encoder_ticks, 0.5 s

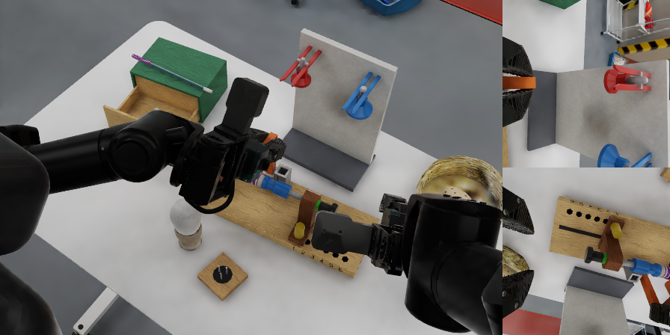R joints -128 -45 161 -111 -29 8 0, 523 -213 151, 51 35 -79, 73 31 61, 46. L joints -35 17 -49 -101 71 34 75, 564 29 151, 79 9 -61, 9 -100 -2, 14. Camera 18 -325 967, 47 34 -81, 59 -81 0
590,1536,3884,782,1720,2139,2043,46,1648,2237,1495,901,2856,2438,2905,14

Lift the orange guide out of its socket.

777,1501,3796,1053,1700,1768,2089,47,1648,2237,1495,901,2856,2438,2905,0
